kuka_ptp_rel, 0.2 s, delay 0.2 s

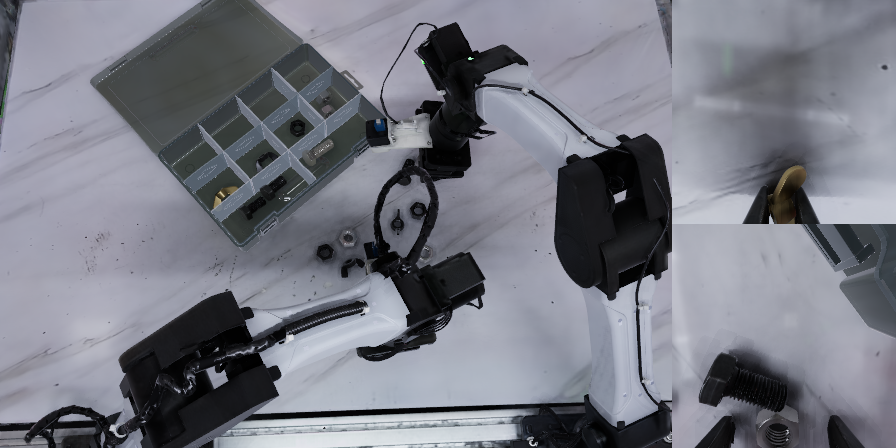R joints 21 133 104 -56 -11 -68, 418 -114 16, 0 20 -98, 100 -2 0, 59. L joints -66 118 79 -52 1 -74, 151 -35 15, 0 0 -100, 15 -99 0, 18. Camera 12 40 901, 33 -1 -94, -4 -100 0

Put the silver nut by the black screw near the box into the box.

R: GRIP(60.0)
L: PTP_REL {A1 0.69, A2 -2.67, A3 3.67, A4 -6.52, A5 -0.01, A6 1.38}
L: GRIP(2.9)
